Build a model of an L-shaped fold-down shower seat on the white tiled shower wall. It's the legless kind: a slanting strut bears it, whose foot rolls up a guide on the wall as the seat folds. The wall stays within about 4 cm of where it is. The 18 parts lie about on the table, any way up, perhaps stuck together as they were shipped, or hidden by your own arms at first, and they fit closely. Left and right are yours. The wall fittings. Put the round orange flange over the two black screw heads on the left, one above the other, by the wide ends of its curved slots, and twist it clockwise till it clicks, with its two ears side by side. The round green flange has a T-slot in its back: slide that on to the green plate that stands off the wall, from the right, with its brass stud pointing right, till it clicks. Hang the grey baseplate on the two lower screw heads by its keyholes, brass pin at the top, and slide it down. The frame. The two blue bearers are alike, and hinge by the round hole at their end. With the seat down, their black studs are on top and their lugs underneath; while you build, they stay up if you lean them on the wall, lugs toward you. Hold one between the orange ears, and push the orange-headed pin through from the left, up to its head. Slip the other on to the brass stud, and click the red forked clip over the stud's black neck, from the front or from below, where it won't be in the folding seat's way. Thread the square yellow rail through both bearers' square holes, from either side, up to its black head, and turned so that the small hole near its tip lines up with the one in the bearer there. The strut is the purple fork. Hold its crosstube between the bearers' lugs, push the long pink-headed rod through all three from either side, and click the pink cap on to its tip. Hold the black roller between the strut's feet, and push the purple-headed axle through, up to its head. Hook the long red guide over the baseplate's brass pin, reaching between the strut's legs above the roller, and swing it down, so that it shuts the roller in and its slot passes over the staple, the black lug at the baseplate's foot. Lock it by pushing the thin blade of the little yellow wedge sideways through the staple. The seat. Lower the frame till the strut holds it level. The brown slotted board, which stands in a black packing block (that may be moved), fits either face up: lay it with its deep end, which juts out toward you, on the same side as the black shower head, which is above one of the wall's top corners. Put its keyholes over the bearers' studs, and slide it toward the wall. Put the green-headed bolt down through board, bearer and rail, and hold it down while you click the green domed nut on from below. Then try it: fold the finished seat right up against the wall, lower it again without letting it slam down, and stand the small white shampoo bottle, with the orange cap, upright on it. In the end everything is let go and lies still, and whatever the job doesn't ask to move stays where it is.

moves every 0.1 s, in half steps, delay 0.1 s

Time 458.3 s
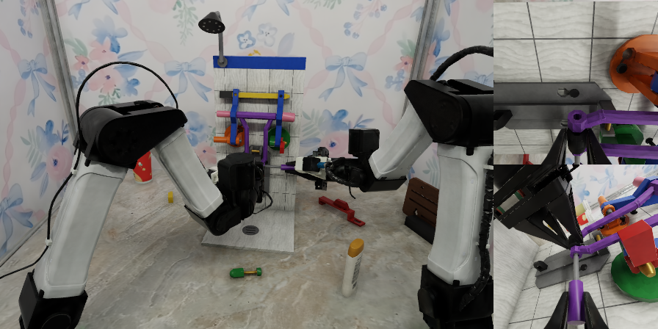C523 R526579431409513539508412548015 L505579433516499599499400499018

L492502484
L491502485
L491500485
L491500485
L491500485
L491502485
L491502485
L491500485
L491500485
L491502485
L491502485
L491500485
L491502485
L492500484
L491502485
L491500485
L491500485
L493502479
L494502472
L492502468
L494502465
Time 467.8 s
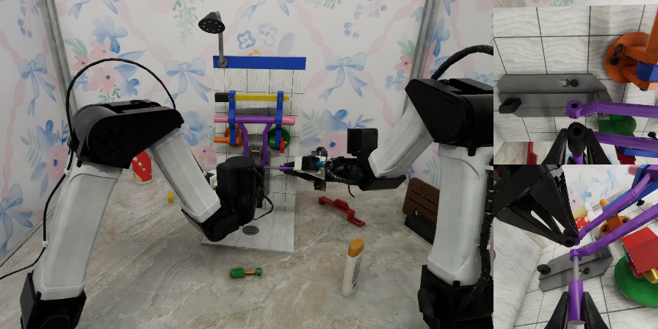C523 R525579429408514537507414550015 L505579427516499599501400499018

R500496500
hold
hold
hold
hold
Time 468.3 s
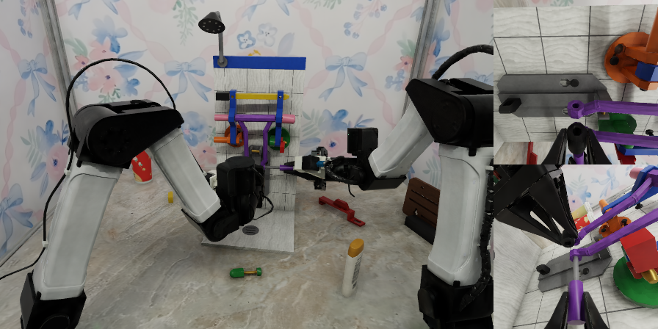C523 R525579429408514537507414550015 L505579427516499599501400499018

hold
hold
hold
hold
hold
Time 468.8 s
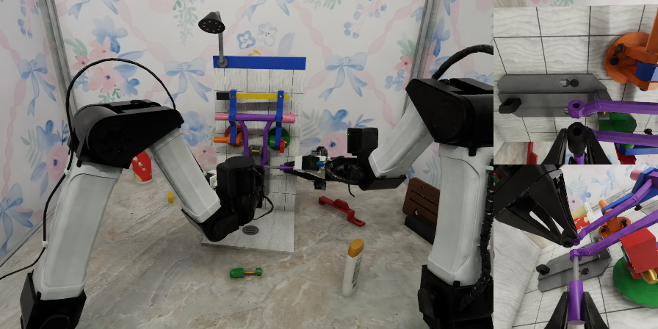C523 R525579429408514537507413549015 L505579427516499599501400499018

hold
hold
hold
hold
hold
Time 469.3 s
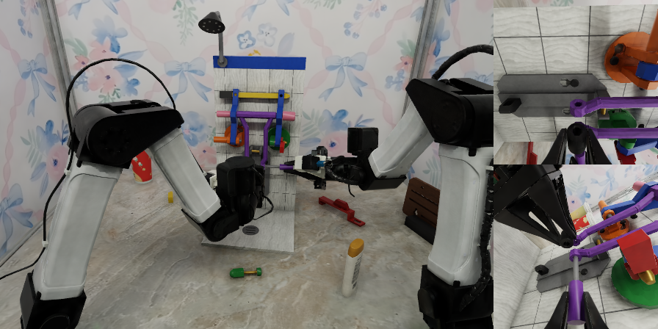C523 R525579429408513537507413549015 L505579427516499599501400499018

R503502502
R505502504
R505504504500498503490
R505504504
R506504505
R507504508500496503490
R507504508
R508504509502496504490
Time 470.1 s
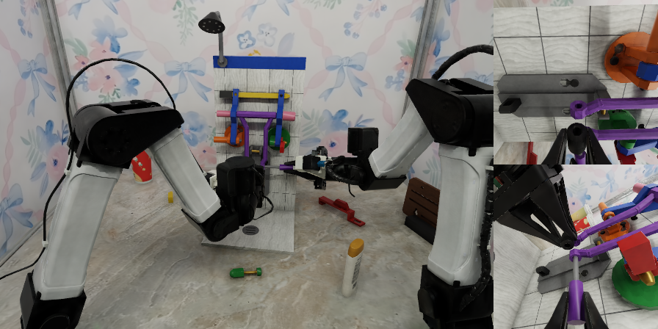C523 R525579429407513535507413549015 L505579427516499599501400499018

R509504512
R507504513502498504490
R506502512
R505502509
R506502505
